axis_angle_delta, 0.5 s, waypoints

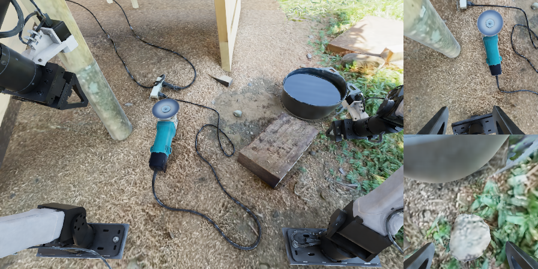R 367 -488 38, 50 5 -86, 9 -100 -1, 88. L 211 277 334, 44 -12 -89, -26 -97 0, 56. Camera -82 -4 600, 61 3 -79, 3 -100 -2

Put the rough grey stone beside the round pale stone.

right position: 0.9 0.0 -1.5; rotation: -0.02 0.83 -0.56 1.5; gripper: 8.8
left position: 0.0 0.0 0.0; gripper: 5.6
